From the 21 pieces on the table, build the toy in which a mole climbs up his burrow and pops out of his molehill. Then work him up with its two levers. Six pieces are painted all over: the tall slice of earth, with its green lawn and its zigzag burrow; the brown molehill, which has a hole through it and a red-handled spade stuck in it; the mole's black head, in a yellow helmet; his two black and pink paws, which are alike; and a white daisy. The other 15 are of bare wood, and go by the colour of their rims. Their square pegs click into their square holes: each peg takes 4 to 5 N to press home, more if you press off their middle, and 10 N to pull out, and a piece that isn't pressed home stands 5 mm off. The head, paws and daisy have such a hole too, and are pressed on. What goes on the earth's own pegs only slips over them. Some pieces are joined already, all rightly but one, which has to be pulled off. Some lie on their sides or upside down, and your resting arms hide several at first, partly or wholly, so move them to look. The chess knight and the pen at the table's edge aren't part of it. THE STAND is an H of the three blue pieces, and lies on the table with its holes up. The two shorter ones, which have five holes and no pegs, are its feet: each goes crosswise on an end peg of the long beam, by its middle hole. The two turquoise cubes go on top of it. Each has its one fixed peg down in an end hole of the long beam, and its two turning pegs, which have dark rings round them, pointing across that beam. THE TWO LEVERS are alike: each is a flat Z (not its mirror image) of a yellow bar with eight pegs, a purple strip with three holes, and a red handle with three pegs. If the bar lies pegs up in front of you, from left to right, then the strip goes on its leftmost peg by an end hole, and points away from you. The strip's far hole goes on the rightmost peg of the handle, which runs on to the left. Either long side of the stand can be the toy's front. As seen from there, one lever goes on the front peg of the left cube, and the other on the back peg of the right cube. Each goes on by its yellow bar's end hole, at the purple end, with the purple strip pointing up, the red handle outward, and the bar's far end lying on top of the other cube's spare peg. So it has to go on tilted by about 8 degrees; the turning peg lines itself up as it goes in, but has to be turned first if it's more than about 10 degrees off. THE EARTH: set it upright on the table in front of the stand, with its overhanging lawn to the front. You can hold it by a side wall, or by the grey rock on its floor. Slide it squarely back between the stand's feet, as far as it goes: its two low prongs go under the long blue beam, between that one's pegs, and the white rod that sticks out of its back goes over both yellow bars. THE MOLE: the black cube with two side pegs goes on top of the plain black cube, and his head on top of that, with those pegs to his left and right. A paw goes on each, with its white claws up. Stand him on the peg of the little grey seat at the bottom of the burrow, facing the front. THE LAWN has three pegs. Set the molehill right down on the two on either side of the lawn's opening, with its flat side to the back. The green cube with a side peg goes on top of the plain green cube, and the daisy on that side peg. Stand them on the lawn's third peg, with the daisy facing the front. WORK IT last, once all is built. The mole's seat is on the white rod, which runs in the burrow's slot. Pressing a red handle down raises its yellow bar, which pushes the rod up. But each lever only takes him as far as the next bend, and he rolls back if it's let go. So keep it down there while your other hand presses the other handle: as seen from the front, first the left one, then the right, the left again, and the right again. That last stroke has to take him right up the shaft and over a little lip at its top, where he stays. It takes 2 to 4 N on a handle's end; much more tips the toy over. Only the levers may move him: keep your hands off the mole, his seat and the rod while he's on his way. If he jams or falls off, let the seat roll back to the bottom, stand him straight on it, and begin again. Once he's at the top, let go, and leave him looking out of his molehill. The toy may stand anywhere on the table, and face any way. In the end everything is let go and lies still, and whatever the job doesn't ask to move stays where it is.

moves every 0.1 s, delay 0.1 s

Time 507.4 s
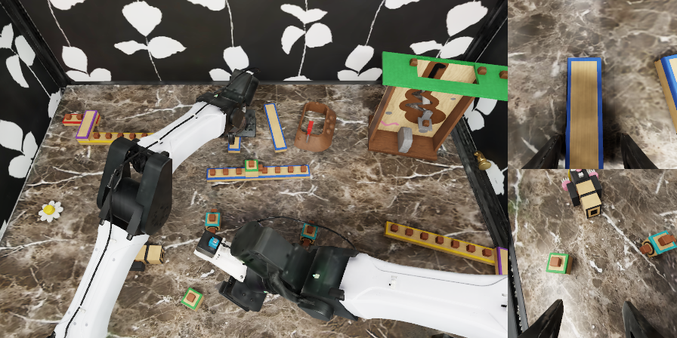C558 R484659286438576521539507592057 L487678390503584555600499496057

L492503502
L492502502
L492502502
L492502501
L492502501
L492503501
L492502501
L492502501
L492502501
L492502502
L492501502
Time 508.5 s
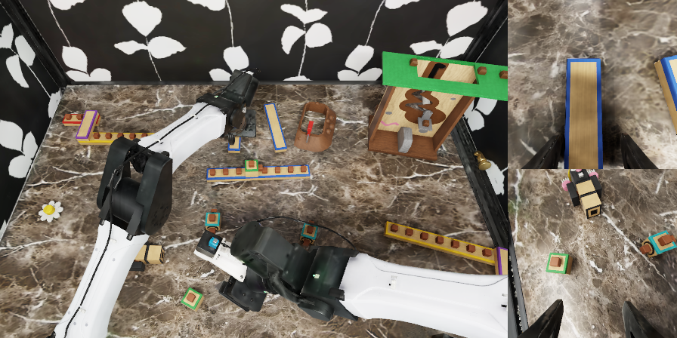C558 R484659286438576521539507592057 L487679390503583555600499496057

L493501502
L494501501
L495500501
L496500501
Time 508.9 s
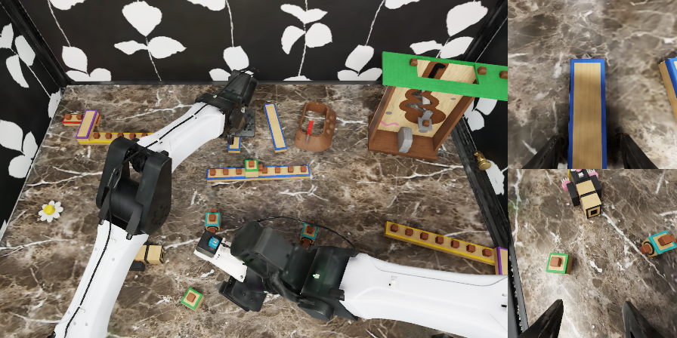C558 R484659286438576521539507592057 L486679390503583555600499496057

L495501500
L496500500
L496500500
L495500500
L495500500
L495500500
L495501500
L496501500
R505496499499502500500 L495500500499500501460
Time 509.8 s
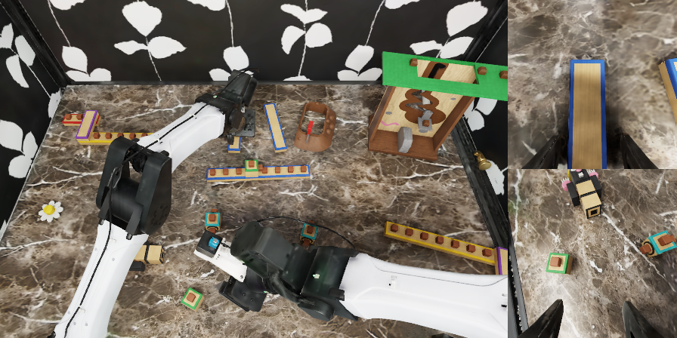C558 R484659286438576521539507592057 L486679391503583555600499496057

R510492498499504499500 L495500500499500501460
R521486498498507499500 L495500500499500501461
R529482498497509498500 L496500500499500501470
R528487497496509497500 L496501500499500501470
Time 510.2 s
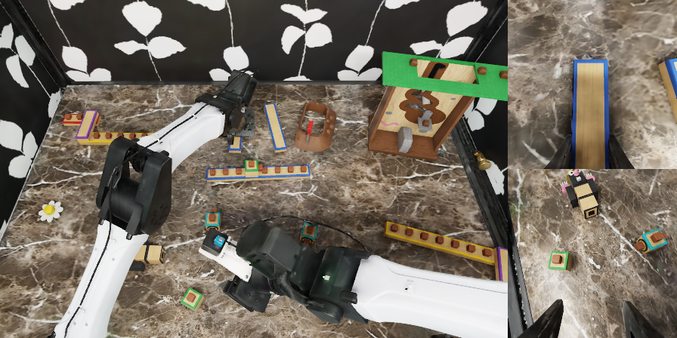C558 R487655285438575523542507591057 L486679391503583555600499496031

R523493498496508496500 L496500500500500501470
R516503499496506495500 L496492500
R510507500496504495500 L496484500
R506506500497503497500 L495470497
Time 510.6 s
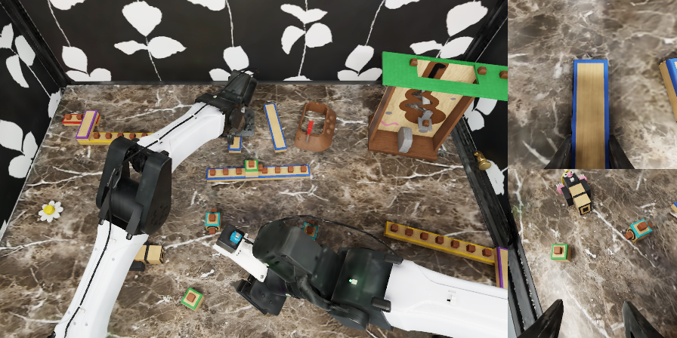C558 R493651284441577525547508588057 L486679390503583555600499496031

R503503501498502498500 L494457494501500500490
R501502502 L492454489503499498490
R501501502 L491451484505499496490
R500501502 L490455478507499495490
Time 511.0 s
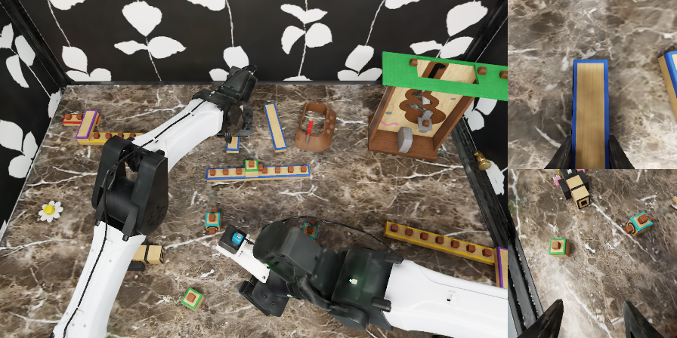C558 R494652284443578524548508587057 L484675387502585552600501496031

R500500502 L491461479509498493490
R499500503 L492467478510498492490
R499500502 L494468477511498491490
R499500503 L494467475513498489490
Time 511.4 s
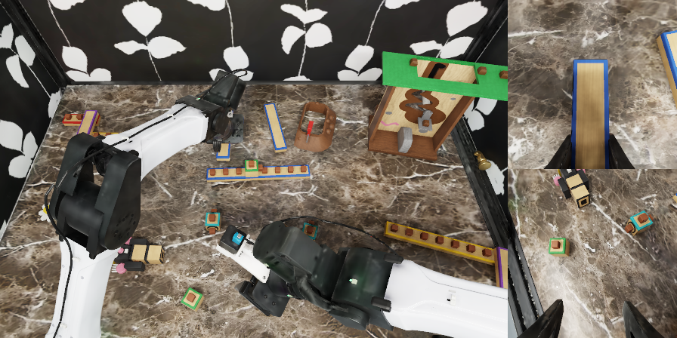C558 R494652284443578524548508587057 L479669376502584554600499498031

R499500503 L496466474514498488490
R499500503 L496467472515498488490
R499500503 L497469472515498487490
R499500502 L501474484512498489490
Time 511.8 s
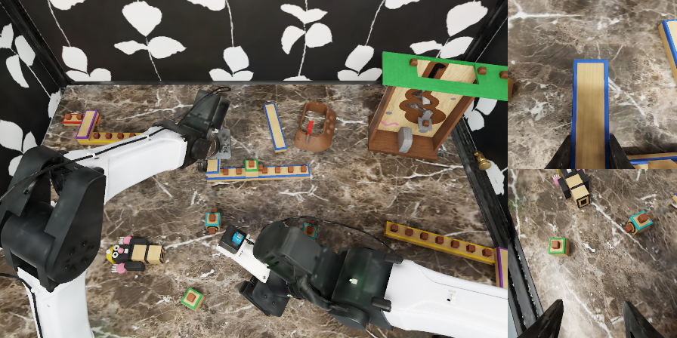C558 R494652284443578524548508587057 L473665364505580559600493501031

R499500502 L502477483512499489490
R499500501 L503480482512499490490
L502485479509500491490
R499500501 L504488485509500492490
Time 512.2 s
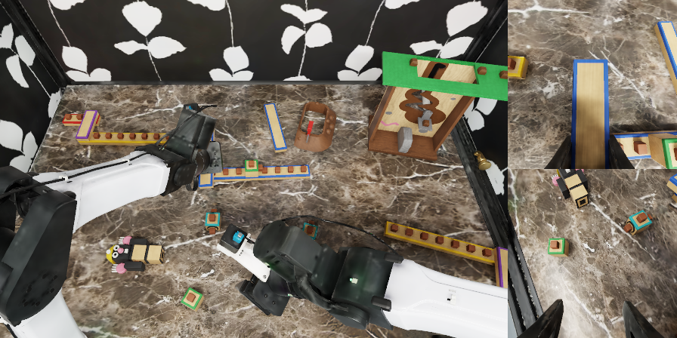C558 R494652284443579524549508587057 L470664355508576564599487503031

R498500502 L506491493510500492490
R498500501 L505498492508500493490
R498500501 L506495496507500494490
R498500501 L507491501507500495490
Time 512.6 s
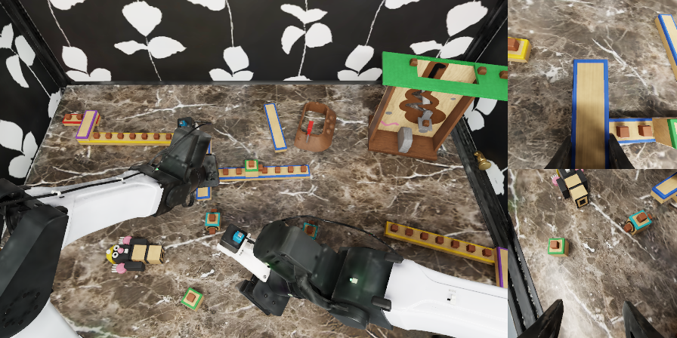C558 R494652284443579524549509587057 L469667351510574566599484503031

R498500501 L508490505507501495490
R498500501 L507494504506501496490
L506498502505501497490
R498500501 L506501501504501497490
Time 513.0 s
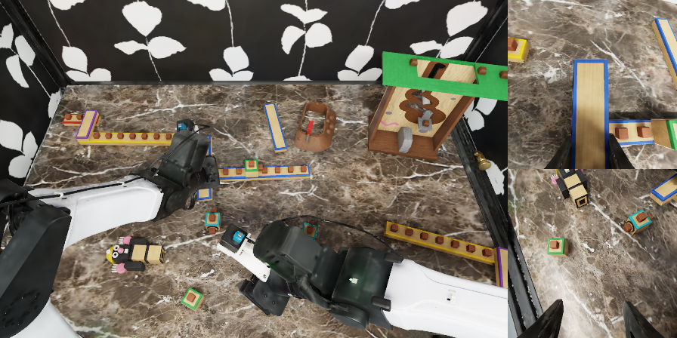C558 R494652284443579524549509587057 L469667351511571569598482503031

R498499501 L506503501503501498490
R499498501 L506505501502501498490
L506505500
L505504499
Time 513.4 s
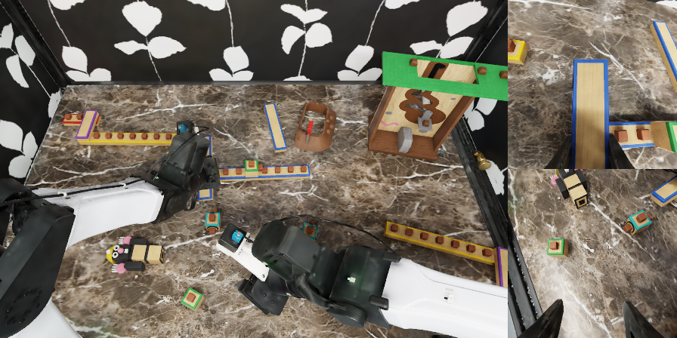C558 R494652285443579524549509587057 L469668352512570570598481502031

L505502499
L505501499
L505501499
L505502499
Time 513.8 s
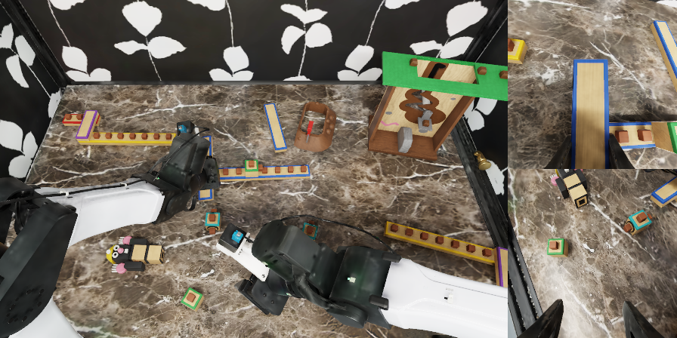C558 R494652285443579524549509587057 L469668352512570570598480502031

L505502499
L505502499
L504502498
L505502498
L504501498
L505501499
L505501499
L505501499
L505501499
L505501499
L504501499
L503501499
L502501499
hold
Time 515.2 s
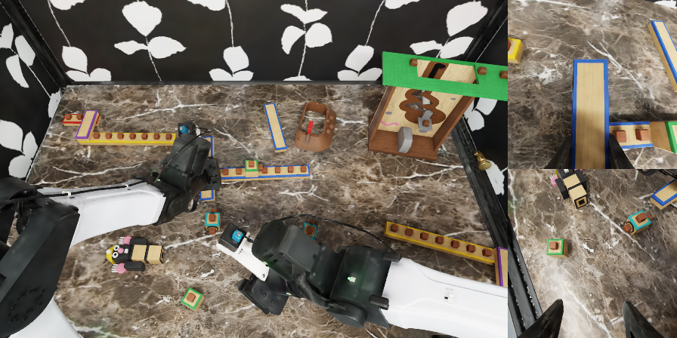C558 R494652285443579524549509587057 L470668352513569571598480502031

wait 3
L502506499
L503510499
L502510499
L501509500
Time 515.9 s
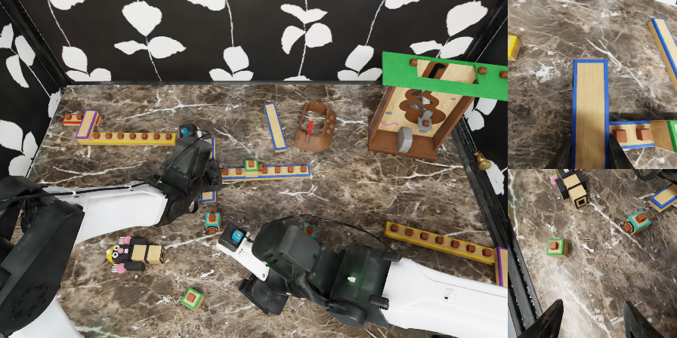C558 R494652285443579524549509587057 L471670351513570571598480502031

L501506501
L501503502
L501504502
L500507501
